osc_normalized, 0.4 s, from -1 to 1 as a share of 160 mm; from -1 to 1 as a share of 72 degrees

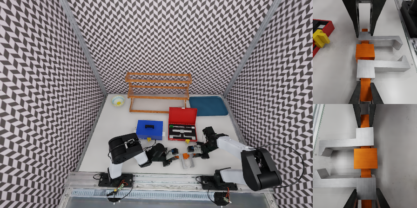R 157 -182 33, -8 52 -85, 99 15 0, 26. L 138 -64 27, 13 -87 -48, -99 -15 0, 14. Camera -139 46 908, 64 3 -77, 3 -100 -1

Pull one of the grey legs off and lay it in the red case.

[0.013, -0.073, 0.015, 0.003, 0.007, -0.012, 0.71, 0.000, -0.003, 0.001, -0.002, 0.000, 0.002, 0.99]
